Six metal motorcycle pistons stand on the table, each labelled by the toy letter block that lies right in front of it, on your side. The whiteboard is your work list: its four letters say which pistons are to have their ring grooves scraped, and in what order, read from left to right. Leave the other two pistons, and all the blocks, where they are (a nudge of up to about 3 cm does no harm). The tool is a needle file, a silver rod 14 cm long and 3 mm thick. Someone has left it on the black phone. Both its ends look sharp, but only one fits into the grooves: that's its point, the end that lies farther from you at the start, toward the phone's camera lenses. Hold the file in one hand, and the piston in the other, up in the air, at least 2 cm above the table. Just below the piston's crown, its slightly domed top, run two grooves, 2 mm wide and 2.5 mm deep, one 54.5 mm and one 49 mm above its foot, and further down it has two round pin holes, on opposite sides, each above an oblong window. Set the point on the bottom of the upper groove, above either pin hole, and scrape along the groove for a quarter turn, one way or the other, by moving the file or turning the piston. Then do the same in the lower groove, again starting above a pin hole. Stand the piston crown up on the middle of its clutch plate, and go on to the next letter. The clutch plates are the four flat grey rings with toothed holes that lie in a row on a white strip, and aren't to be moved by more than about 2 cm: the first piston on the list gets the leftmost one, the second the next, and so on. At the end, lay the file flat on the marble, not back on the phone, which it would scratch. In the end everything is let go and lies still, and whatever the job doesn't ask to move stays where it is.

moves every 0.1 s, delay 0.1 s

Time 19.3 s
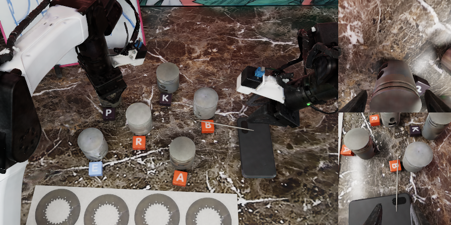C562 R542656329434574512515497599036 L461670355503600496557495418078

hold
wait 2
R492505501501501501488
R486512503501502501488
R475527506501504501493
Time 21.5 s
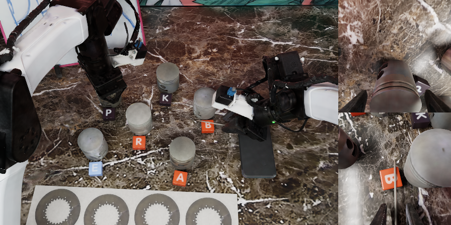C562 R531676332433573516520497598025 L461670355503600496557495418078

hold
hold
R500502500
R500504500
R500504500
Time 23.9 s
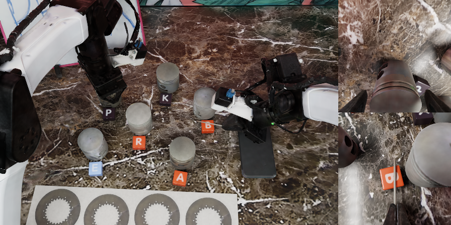C562 R531676331434574514520500598002 L461670355503600496557495418078

R495429507512495505498
R492436507520489508498
R488456505530483511498
R484467509538479513498
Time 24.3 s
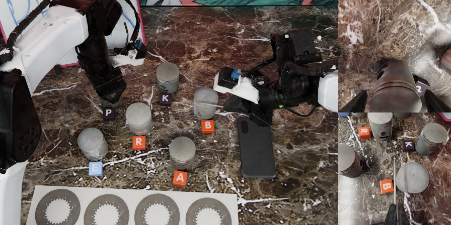C562 R529658334429567521514484598002 L461670355503600496557495418078

R481471513547477514498
R478468519554478515498
R477464523560480515498
R477459526564482515498
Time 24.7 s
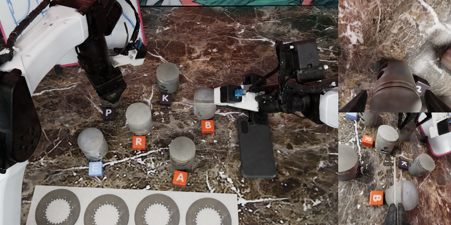C562 R524657338417548529500448586002 L461670355503600496557495418078

R477456526567485513498
R476457525568488512498
R478463521562492510498
R481465518557495508498
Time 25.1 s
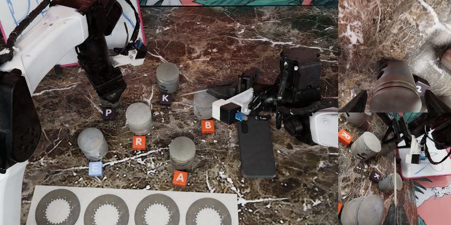C562 R518652347409520537498411545002 L461670355503600496557495418078

R487465514547498507498
R491467509538499506498
R496474505526501504498
R498482503516501502498
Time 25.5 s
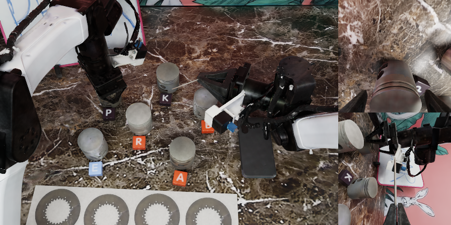C562 R514645351408502538502401511002 L461670355503600496557495418078

R500488502510501501498
R500493502506502501498
R500495502505502501498
R500496502504502501498
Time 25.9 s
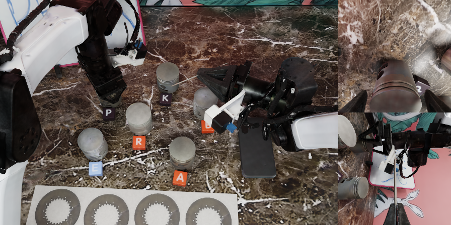C562 R514642351408499538503400505002 L461670355503600496557495418078

R500498501503501500498
hold
R500502501
R500502501
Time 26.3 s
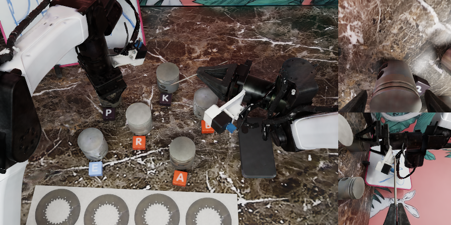C562 R513641352408498538503400501002 L461670355503600496557495418078

R500502501
hold
hold
hold
L500500500500500500460
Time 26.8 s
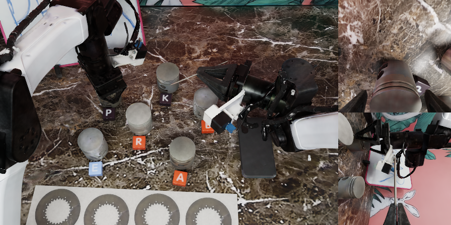C562 R513642352408498539503400502002 L461670355503600496557495418078

L500500500500500500460
L500500500500500500460
L500500500500500500460
L500500500500500500460
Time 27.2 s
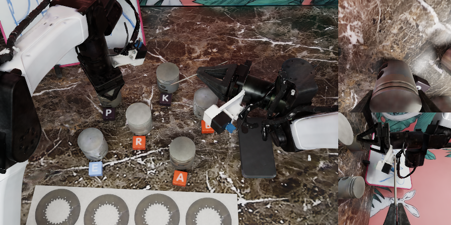C562 R513642352408498539503400502002 L461670355503600496557495418057

L500500500500500500460
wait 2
L500493500
L500486500502500500490
L501466500504500499490
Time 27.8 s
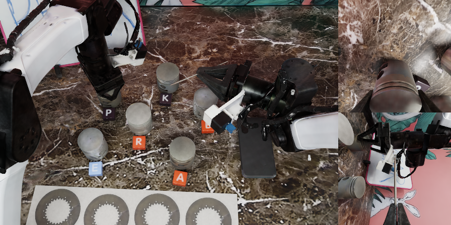C562 R513642352408498539503400502002 L461669355503600496557495418057

L501447500506500498490
L505431493508507498490
L508423483509514498490
L514435463506526500490
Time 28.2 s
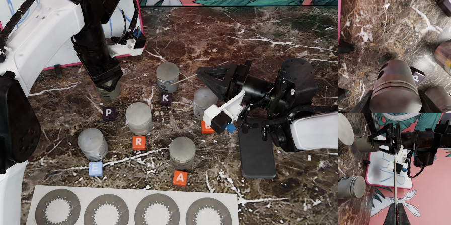C562 R513642352408498539503400502002 L462657356504600500554497416057

L521448451503537501490
L525467443501545502490
L524482440498549503490
R493499495500498500498 L522490443498548503490
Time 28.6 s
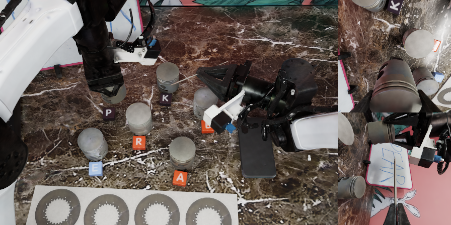C562 R513642352408498539503400502002 L470647339502600498517497401057

R485499490500496500498 L521490449499547502490
R471499479500492500498 L517488459501540500490
R461499471500489500498 L513487467501534499490
R466499474500490500498 L508487478502524498490
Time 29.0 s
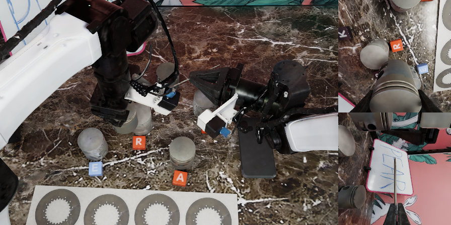C562 R505642346405498531503400503002 L476647325498600493474492404057

R476499481500493500498 L504489484502517498490
R491499492 L501490489502510498490
R498499498 L500490492502506498490
L500489495503503498490
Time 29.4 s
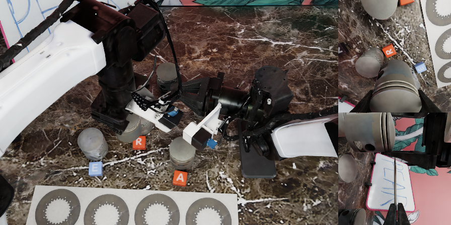C562 R499642341403498525503400503002 L477646322497600492462492408057

L499489495503502498490
L499489495503501498490
L499489495503501498490
L500490496502501498490
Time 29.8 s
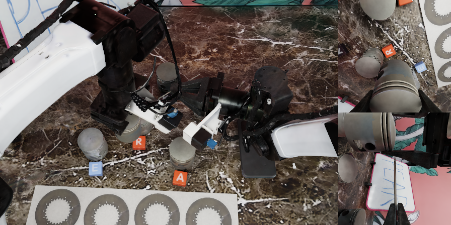C562 R499642341403498525503400503002 L477645321498600493461493408057

L500494498
hold
hold
hold
